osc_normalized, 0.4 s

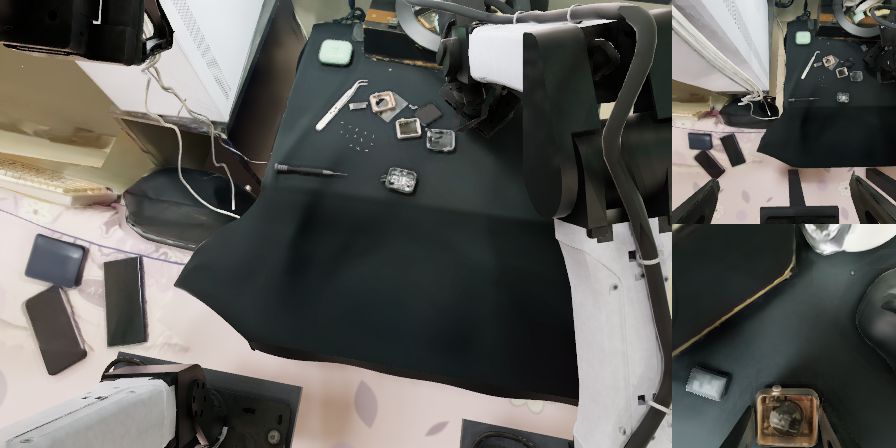R 510 -90 15, 32 -25 -91, -63 -78 0, 44. L 269 243 426, 45 -1 -89, -2 -100 0, 92. Camera 60 6 681, 32 15 -94, 18 -98 -9

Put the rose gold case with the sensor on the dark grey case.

[0.015, 0.003, 0.036, 0.007, -0.022, 0.000, 0.16, 0.000, 0.000, 0.000, 0.000, 0.000, 0.000, -1.00]
